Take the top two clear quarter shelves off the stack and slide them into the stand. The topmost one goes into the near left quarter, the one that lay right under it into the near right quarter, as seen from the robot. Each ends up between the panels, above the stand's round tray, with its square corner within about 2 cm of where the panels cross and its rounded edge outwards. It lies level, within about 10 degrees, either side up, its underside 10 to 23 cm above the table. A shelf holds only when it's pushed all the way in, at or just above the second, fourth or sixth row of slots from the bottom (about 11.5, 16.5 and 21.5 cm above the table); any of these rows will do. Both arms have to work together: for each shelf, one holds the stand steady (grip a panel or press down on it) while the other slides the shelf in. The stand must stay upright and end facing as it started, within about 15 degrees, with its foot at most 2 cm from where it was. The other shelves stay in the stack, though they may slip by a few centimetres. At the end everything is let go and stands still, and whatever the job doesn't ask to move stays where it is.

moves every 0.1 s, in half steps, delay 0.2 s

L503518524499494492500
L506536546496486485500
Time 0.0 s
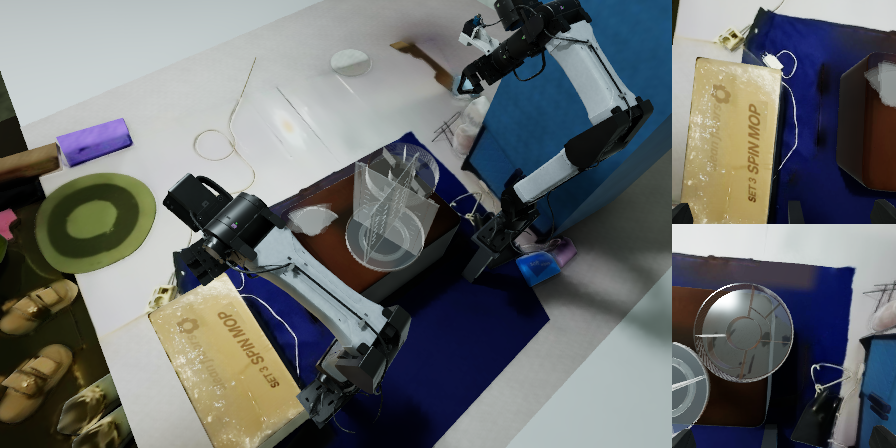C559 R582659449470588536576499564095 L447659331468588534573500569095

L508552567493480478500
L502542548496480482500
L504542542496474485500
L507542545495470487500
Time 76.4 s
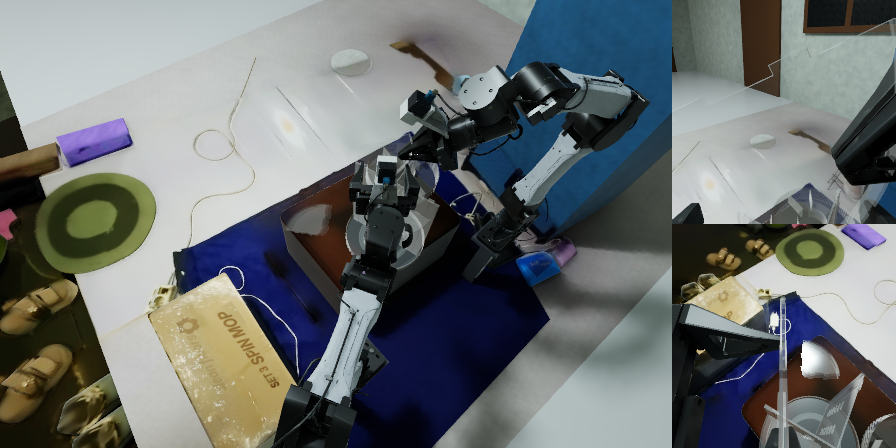C559 R529640373420560508509499600004 L522647374507493599600497493084

R501510496 L500496500
R501510496 L500496500
R501510496 L502496501
R500510497 L502496501
R500510497 L500496500
R501510496 L500496500
R501510496 L500496500
R501510496 L503494500
R501510496 L500494500502500501514
R501510496 L500494500502500501512
R501508498 L500496500502498501508
hold
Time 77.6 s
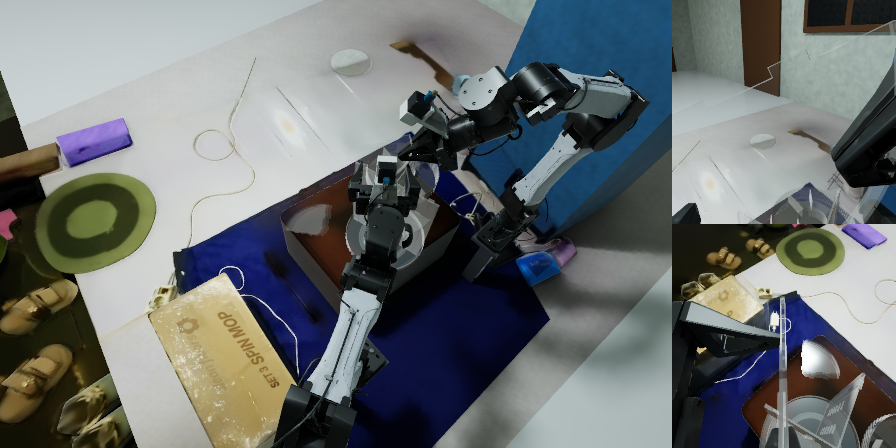C559 R529642372421561506508500600004 L522647374507492599600497493094

hold
hold
R507502505 L497502470499500502500
R511504505506502499497 L495506442
R513504507506502499497 L494508432
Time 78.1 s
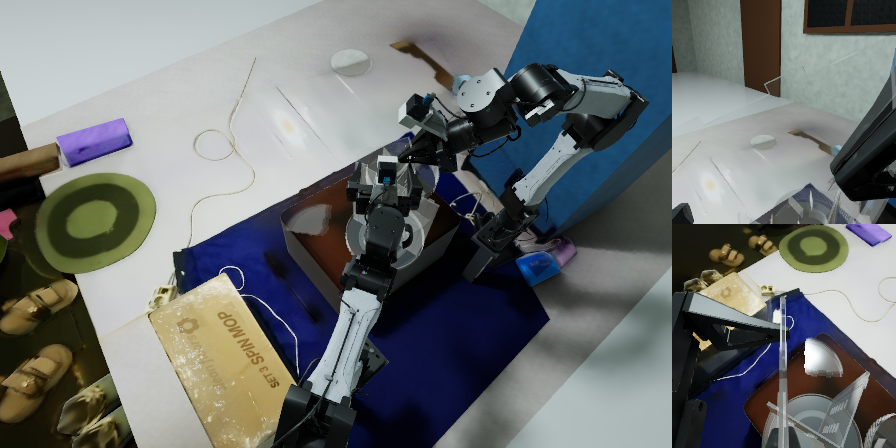C559 R529642372421561506507500600004 L522647374507492599600498493094

R538510522520504497497 L497516459490504507500
R563510533531506498497 L497546498475504514500
R568506536533506499497 L500566520467504518500
R575502546539506501497 L502564521466508517500
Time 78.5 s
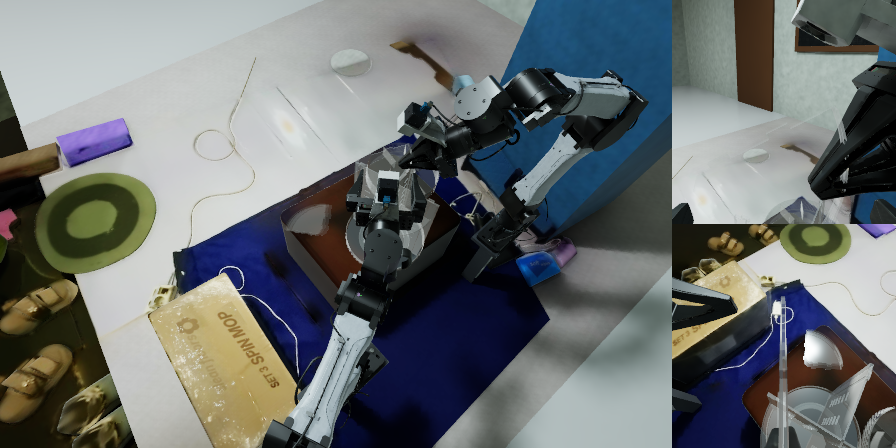C559 R532647372424565508505495600004 L522643364510487599599498489094

R576504555542506500497 L503548512470510515500
R569506552540506499497 L504536508473510513500
R569510554543506499497 L504534505473512513500
R569514559544506500497 L503542507471514513500
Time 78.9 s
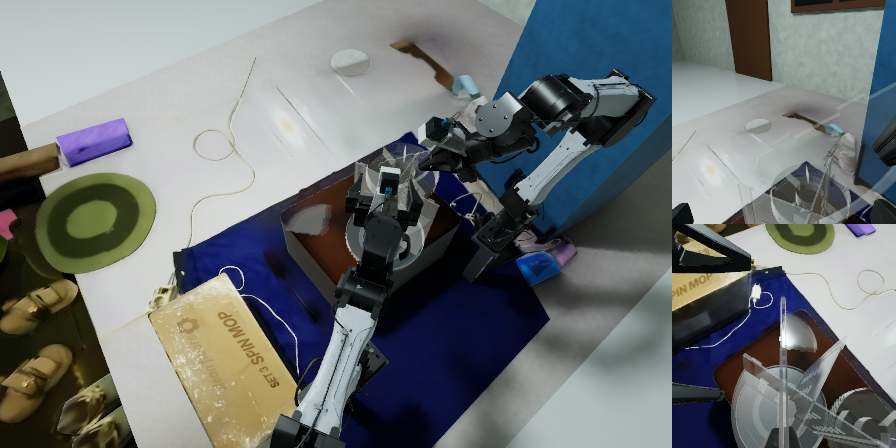C559 R544651375426565517503478598004 L523651368514502599599504486094

R560514553540506499497 L499542504472512512500
R561516559543506499497 L503546502470512511495
R560518560546504501497 L503548500469514512495
R550516553542504500497 L500540500473512510492
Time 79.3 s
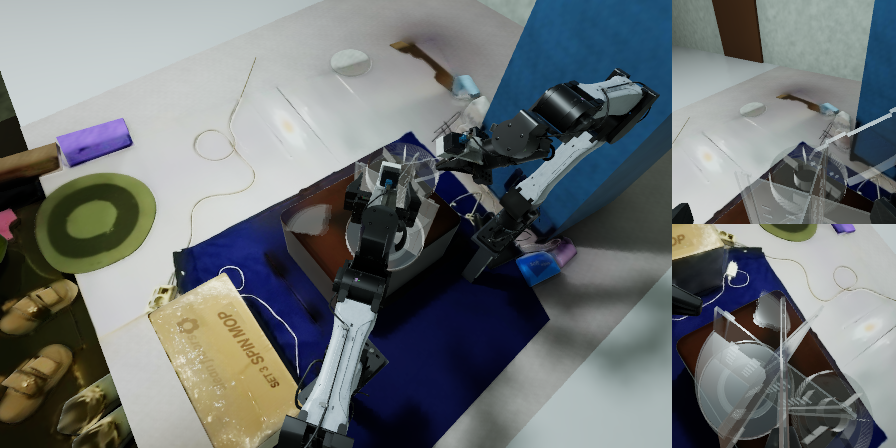C559 R553656380428564526500462593004 L523654369519513597598507480093

R551518556544502500497 L496542499470512511492
R548522557548502502497 L498544496467514511492
R538518547540502502497 L498538496473512507492
R537522548543502501497 L496542492470512508492
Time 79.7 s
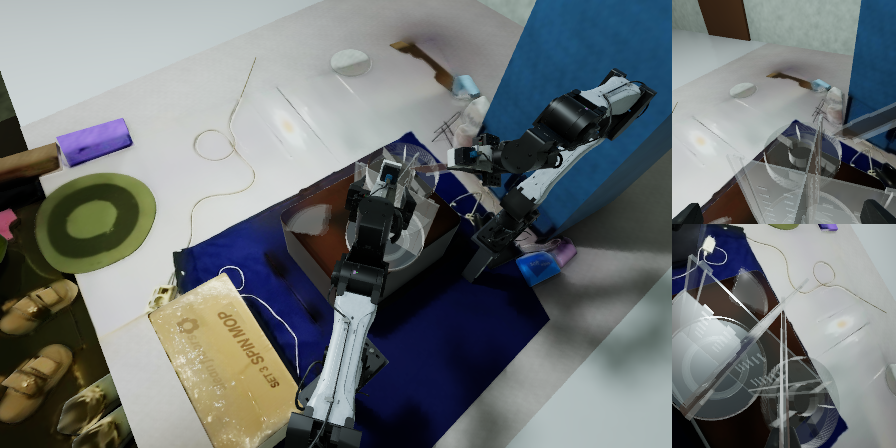C559 R561663385430562536495446584004 L523659370523525594596510474082

R532524548546500504497 L494548491469514510492
R533544546553498501497 L490550490465516512492
R531548547556496504497 L489554487462518512492
R521544540557496506497 L490558483460520511492
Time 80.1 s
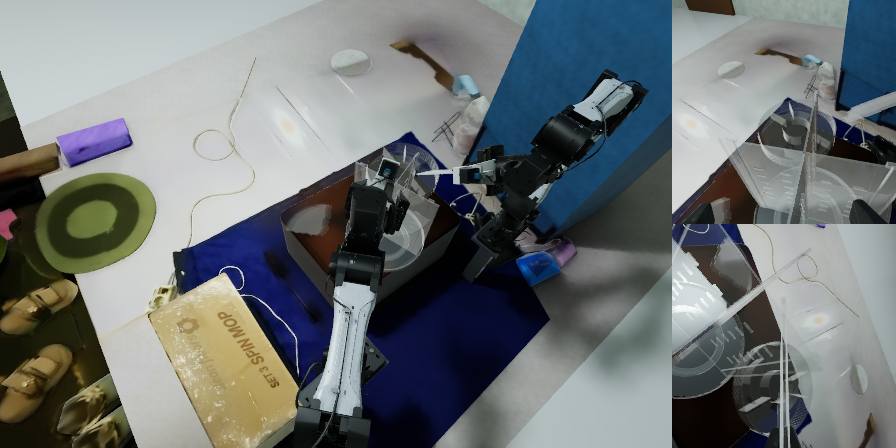C559 R567673389431558545487430570004 L522663371527537589594511467070

R514542535555494510497 L492558480459520510492
R507536527553492511497 L492558477460520508492
R501528523551492514497 L491554474461520506492
R495510514540492516497 L494544474469516505492
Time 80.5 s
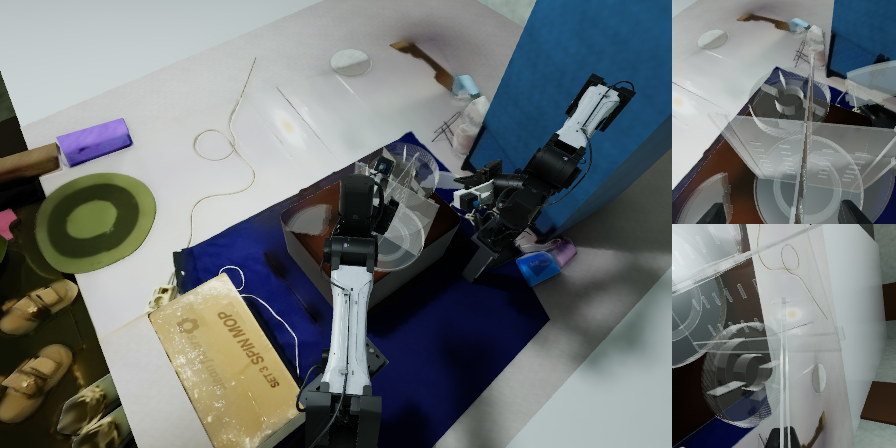C559 R571686393431548554480416550004 L520670371531552579590510458058

R491500509534492517497 L495538472472514502492
R489494505530490519497 L497534473474514501492
R489496505530488519497 L492530477476512500492
R490494503527488517497 L495526479478510499494
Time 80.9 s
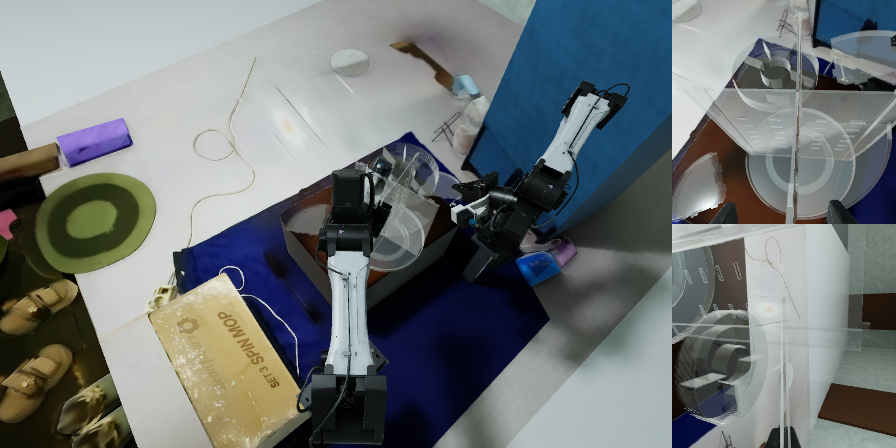C559 R571693394429539559478408533004 L519675370535562571587508451046

R490488500524488517497 L496524478480508498500
R490484497524488517497 L499522477480508498500
R490486497527488517497 L496520478480506498500
R490486497527486517497 L495520479480506498500
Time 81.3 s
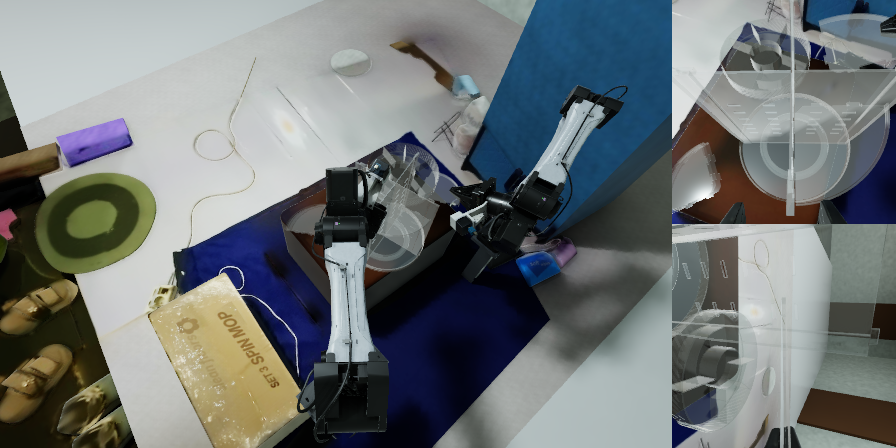C559 R571697395426532559478405523004 L518677369537566565584506447040

R490486497524486517497 L493522478481506496500
R491480496520488517497 L495518479483504496500
R491474496516490516497 L500514480485504497500
R491470496512492514497 L501508481488502496500
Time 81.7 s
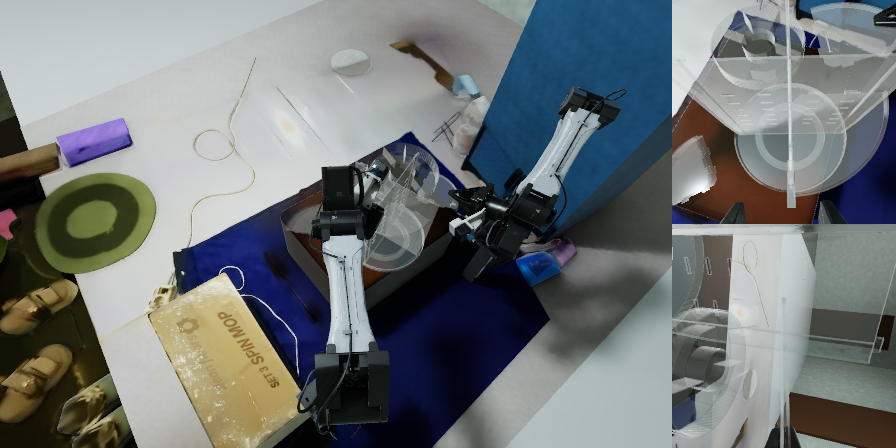C559 R571699395423525559478403513004 L517680368538570561583503444040

R492470497511494513497 L502506484491502496500
R494472498512494511497 L502506484491500496500
R496472499512494511497 L502506484489500495500
R496472499511494513497 L500506486489500495500
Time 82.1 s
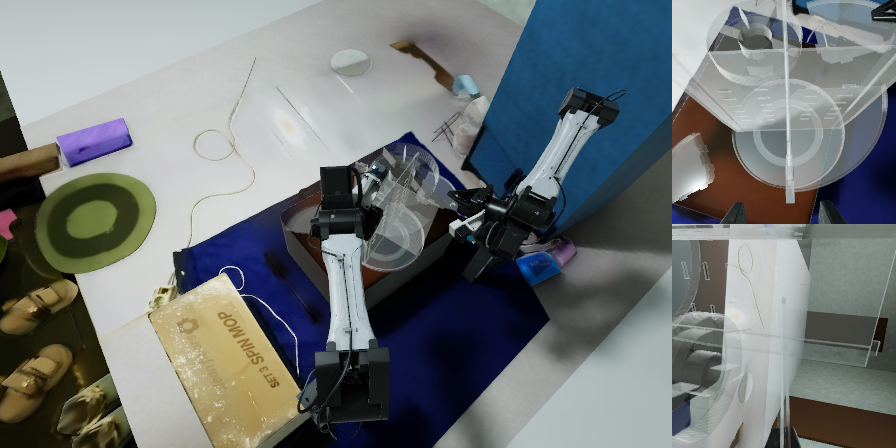C559 R570699394422524558479403512004 L517680368539570560582503443040

R496470499510494510497 L502506484489500495500
R494470501512494511497 L500506486491500496500
R494470501513494509497 L500506486491498496500
R494470501513494509497 L500506486491498496500
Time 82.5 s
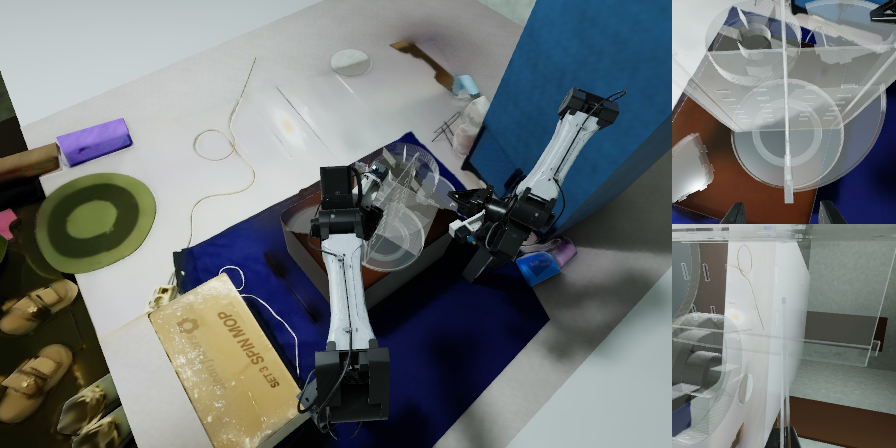C559 R570700394422524558480403513004 L517680368539570560582503443040

R496472502513494509497 L500506486491498496500
R496472502510494510497 L500506486491498496500
R496472502510494510497 L500506486491498496500
R496472502510494510497 L499506487491498496500
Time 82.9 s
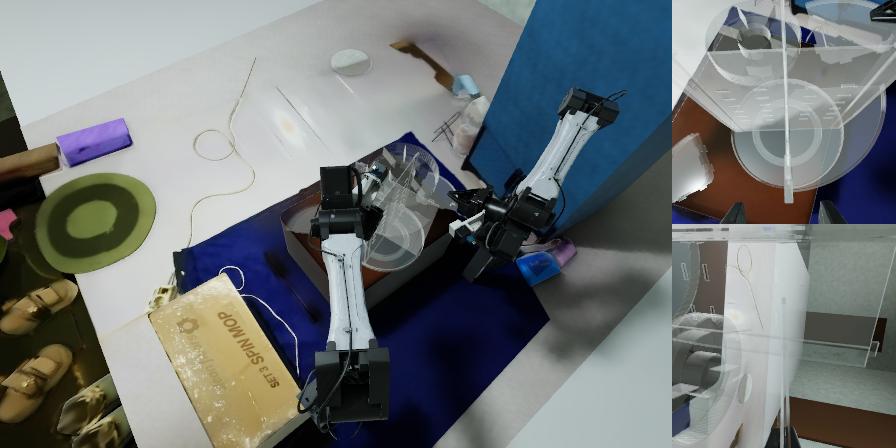C559 R570699394422524558480403512004 L517680368539570559582503443040

R496472502513494509497 L500502490492500497500
R496474502513496509497 L499500494
R496474502513496509497
R496474502513496509497
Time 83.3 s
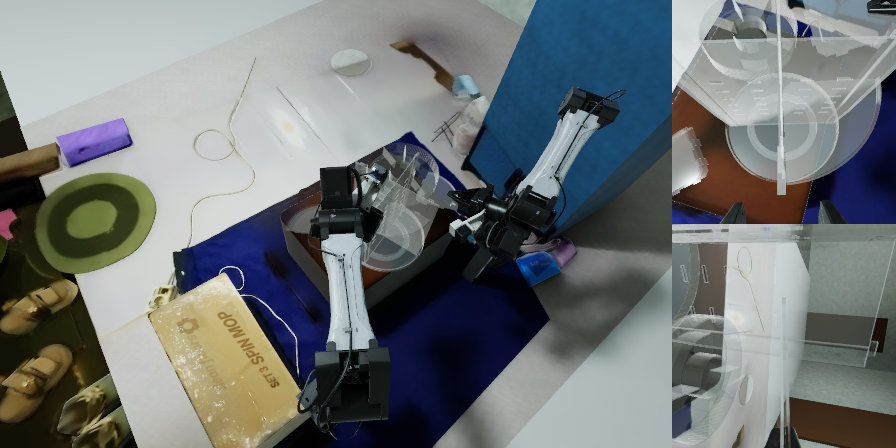C559 R570699394422524558480403513004 L517680366539572557582501443040

R496472502513494509497
R496470502513494509497
R496470502513494509497
R496470502513494509497
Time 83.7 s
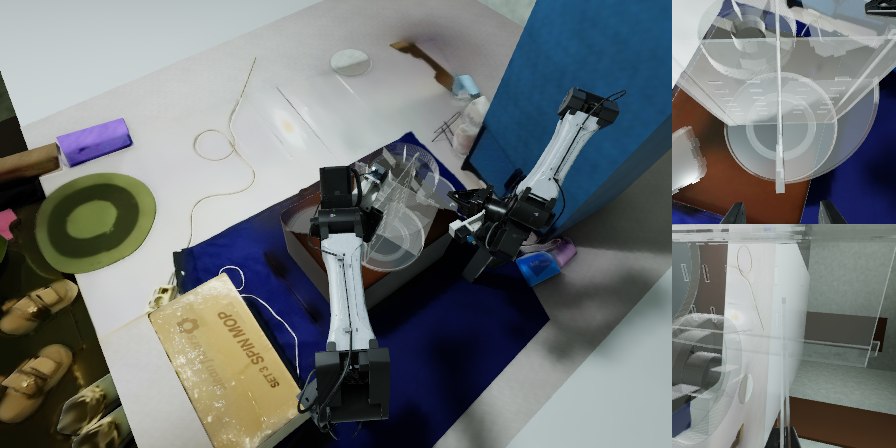C559 R570699394422524558480403513004 L517681366540572557582500443040

R496472502513494509497
R496472502513494509497
R496472502513494509497 L506510509
R496472502513494509497 L512522518
R496472502513494509497 L516532526
R496474502513494507497 L516534529
